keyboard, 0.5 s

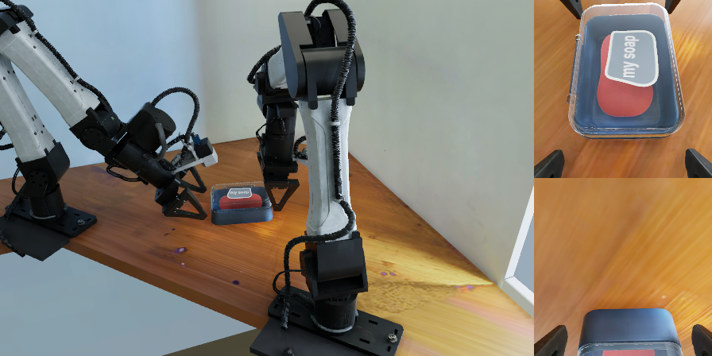R 11 533 851, -8 100 -4, 12 -3 -99, 93. L -140 539 834, 71 70 9, 11 1 -99, 94. Camera 571, 0 50 86, 100 1 0

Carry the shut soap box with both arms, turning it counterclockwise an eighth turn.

R> a13 f9 s1 L> d15 f6 w1
